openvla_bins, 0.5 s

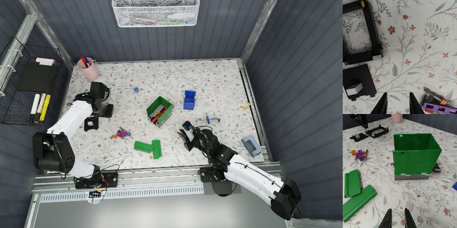R 45 90 903, -70 -34 63, 65 -67 36, 17. L -338 -5 977, -5 18 98, 99 11 3, 28. Camera 965, 0 -46 -89

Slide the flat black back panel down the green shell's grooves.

127 128 128 128 127 129 47 82 131 141 73 107 99 79
